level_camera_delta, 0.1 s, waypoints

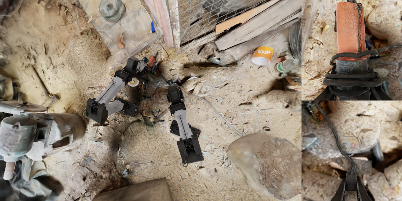R -30 1064 81, -13 87 48, 96 -1 28, 21. L -241 1032 223, 25 91 32, 71 5 -71, 52. Camera 1091, -18 98 1, 98 18 0

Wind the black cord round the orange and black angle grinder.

R497506498498499500479 L493529475486502505458
